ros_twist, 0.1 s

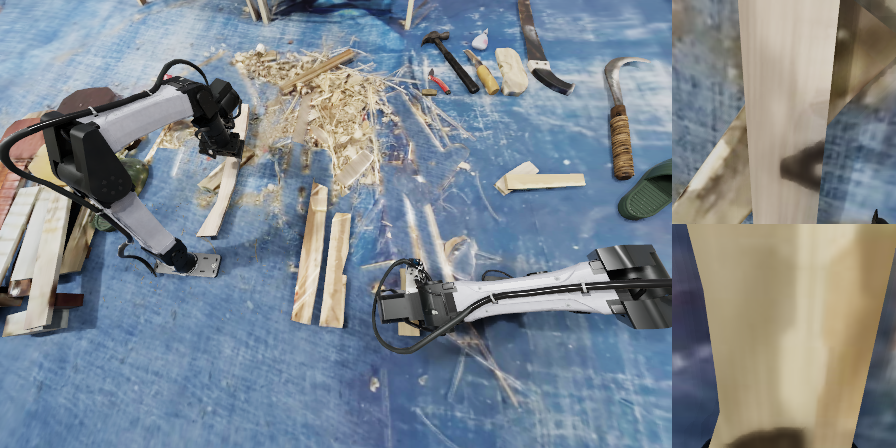R -64 -176 21, 0 -3 -100, 2 -100 3, 52. L 334 404 93, 4 20 -98, 6 -98 -20, 71. Camera -80 -6 716, 32 7 -94, 9 -100 -4

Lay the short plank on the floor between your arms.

right_twist: {linear: {x: -0.001, y: -0.001, z: 0.003}, angular: {x: 0.00, y: 0.00, z: 0.00}}
right_gripper: {position: 0.011}
left_twist: {linear: {x: 0.000, y: 0.000, z: 0.000}, angular: {x: -0.01, y: 0.02, z: -0.03}}
left_gripper: {position: 0.071}
